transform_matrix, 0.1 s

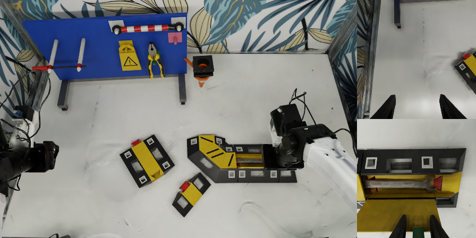R 262 -261 82, 13 0 -99, -1 -100 0, 30. L 252 357 218, 57 -1 -82, -1 -100 0, 58. Camera -10 -2 861, 48 2 -88, 1 -100 -2
right matrix: 0.992 -0.006 0.128 0.262 -0.006 -1.000 0.002 -0.261 0.128 -0.003 -0.992 0.082; gripper: 0.030
left matrix: 0.821 -0.009 0.571 0.252 -0.005 -1.000 -0.008 0.357 0.571 0.004 -0.821 0.218; gripper: 0.058

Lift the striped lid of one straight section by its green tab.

right matrix: 0.997 0.003 0.080 0.250 0.002 -1.000 0.004 -0.261 0.080 -0.004 -0.997 0.078
left matrix: 0.821 -0.010 0.572 0.252 -0.006 -1.000 -0.009 0.356 0.572 0.005 -0.821 0.218
